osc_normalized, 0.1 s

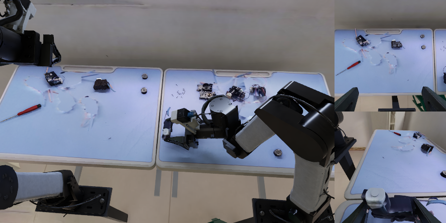R 217 46 55, 4 96 -27, 100 -3 5, 62. L 274 350 311, 47 -1 -88, 0 -100 2, 92. Camera -79 1 727, 47 7 -88, 8 -100 -4

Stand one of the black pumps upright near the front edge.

[-0.005, -0.001, -0.016, -0.007, 0.008, 0.002, -0.20, 0.000, 0.000, 0.000, 0.000, 0.000, 0.000, -1.00]
